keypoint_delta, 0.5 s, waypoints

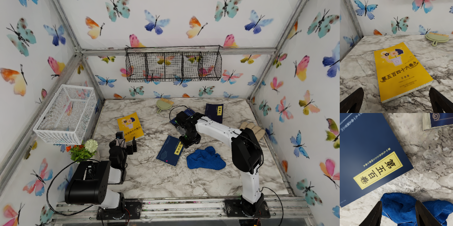R 103 804 437, -2 100 7, 84 -2 54, 47. L -257 784 460, -6 26 96, 100 2 6, 94. Camera 878, 0 77 64, 100 0 0

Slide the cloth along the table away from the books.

R500508495510500483501503481
